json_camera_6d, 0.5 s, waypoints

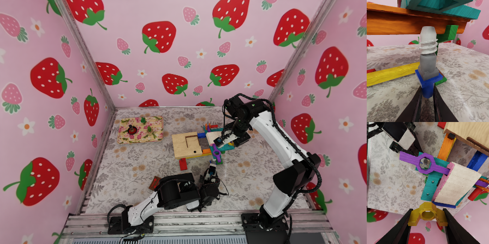R 232 90 773, -4 56 83, -48 -74 47, 57. L 156 250 886, 28 -67 69, 96 20 -20, 21. Camera 893, 0 -63 -78
{"right": {"position": [0.232, 0.090, 0.773], "rotation": [-0.876, 0.378, -0.298, -0.480, -0.739, 0.473], "gripper": 0.057}, "left": {"position": [0.156, 0.250, 0.886], "rotation": [0.004, -0.716, -0.698, 0.960, 0.199, -0.198], "gripper": 0.021}}

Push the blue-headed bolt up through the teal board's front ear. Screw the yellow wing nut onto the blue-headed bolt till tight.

{"right": {"position": [0.231, 0.090, 0.773], "rotation": [-0.876, 0.378, -0.299, -0.480, -0.739, 0.473], "gripper": 0.016}, "left": {"position": [0.159, 0.243, 0.881], "rotation": [-0.017, -0.704, -0.710, 0.962, 0.183, -0.204], "gripper": 0.000}}
